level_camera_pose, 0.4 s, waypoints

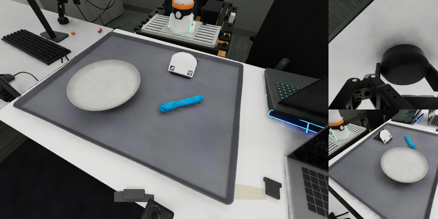R -692 411 1009, -41 90 -17, 38 0 -93, 67. Camera 416, 2 83 56, 100 -2 0
R327603502459590483538500407067

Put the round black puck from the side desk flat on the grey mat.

R327594502459590483537500407045
